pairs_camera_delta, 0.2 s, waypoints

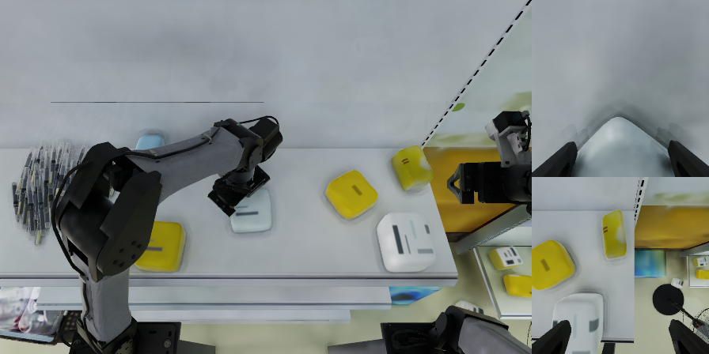R 390 11 583, -2 2 100, 100 0 2, 91. L -64 48 760, -9 42 90, 69 -63 37, 84. Camera 715, 0 -49 -87

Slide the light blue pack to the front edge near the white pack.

R: position x=+0 y=+0 z=+0 rotation rx=-0.1 ry=+0.0 rz=+0.0 grip=+1 | L: position x=+27 y=+28 z=-13 rotation rx=-6.6 ry=+2.1 rz=-2.3 grip=-1
